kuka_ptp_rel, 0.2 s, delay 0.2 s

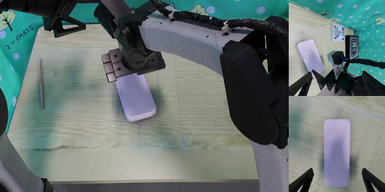R joints 43 115 92 -47 8 23, 352 69 99, 34 14 -93, 33 -94 -2, 92. L joints 7 100 92 -60 51 -14, 396 150 246, 34 -74 -58, 1 -61 79, 93. Camera -109 -3 690, 55 6 -84, 3 -100 -4

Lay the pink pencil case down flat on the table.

R: PTP_REL {A1 0.03, A2 -0.06, A3 0.17, A4 -0.11, A5 0.06, A6 0.02}
R: GRIP(92.8)
